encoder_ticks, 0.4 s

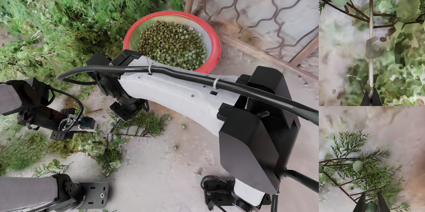R joints 53 118 94 -61 1 4, 251 79 80, 7 7 -100, 76 -65 1, 13. L joints 20 93 44 -53 22 118, 202 254 24, -6 -42 -91, -99 11 2, 3. Camera 57 -3 571, 40 -2 -92, -2 -100 2
2649,3390,3116,1354,2063,2089,13,2270,3105,2545,1442,2304,3390,3

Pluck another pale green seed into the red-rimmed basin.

2648,3368,3148,1340,2061,2089,12,2270,3105,2545,1442,2304,3390,0
